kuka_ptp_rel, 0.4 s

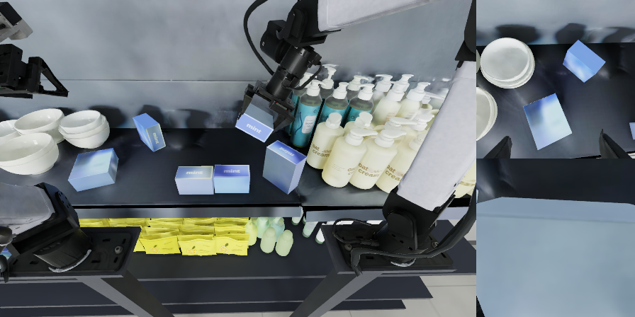R joints 32 100 80 -58 -24 42, 270 -56 139, -5 46 -89, -13 -88 -45, 84. L joints 38 53 62 -68 29 33, 213 376 244, 66 -10 -74, -7 -99 7, 71. Camera -165 3 404, 75 -2 -66, -2 -100 1

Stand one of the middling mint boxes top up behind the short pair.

R: PTP_REL {A1 -0.17, A2 -2.02, A3 -1.93, A4 1.17, A5 -2.77, A6 2.50}
R: GRIP(79.3)
L: GRIP(72.0)
